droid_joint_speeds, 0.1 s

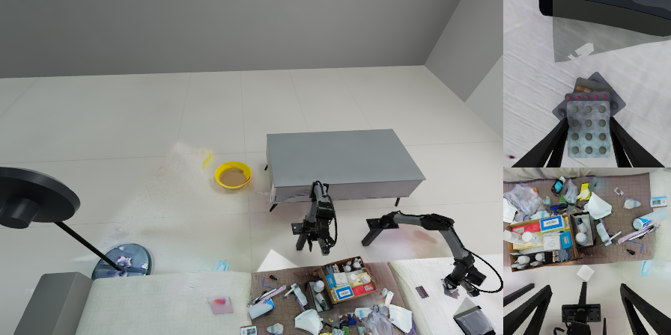R joints -13 77 99 -84 -7 -11, 273 -323 310, 47 0 -88, -2 -100 -1, 93. L joints 29 128 98 -42 2 5, 442 512 27, 29 12 -95, 39 -92 0, 56. Camera 758 -725 1601, -65 4 -76, 6 100 0

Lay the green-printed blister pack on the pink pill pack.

[0.00, 0.00, 0.00, 0.00, 0.00, 0.00, 0.00, 0.00, 0.04, -0.05, 0.09, 0.00, 0.00, 0.46]
